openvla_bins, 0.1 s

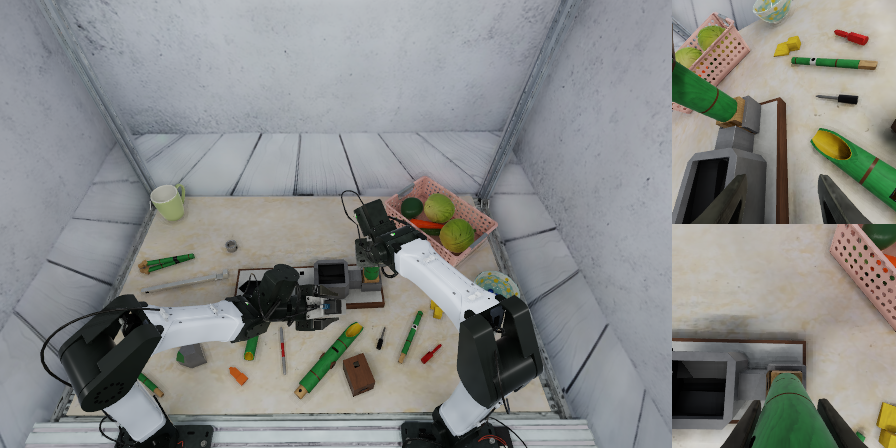R 94 74 879, -3 12 99, 100 -6 3, 40. L -6 201 844, 80 12 59, 3 97 -24, 53. Camera 881, 0 -65 -76

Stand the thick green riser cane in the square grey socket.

128 128 129 128 129 127 0 128 128 128 128 128 128 144
